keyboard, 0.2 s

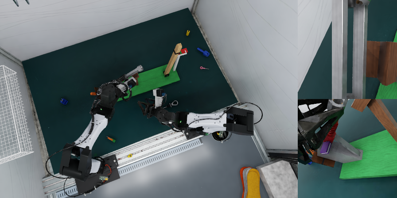R -29 947 226, -74 30 60, 61 67 42, 56. L -129 927 347, 34 41 85, 58 62 -53, 28. Camera 1093, 0 97 25, 100 0 0

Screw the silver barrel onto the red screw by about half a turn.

L> s1 x28
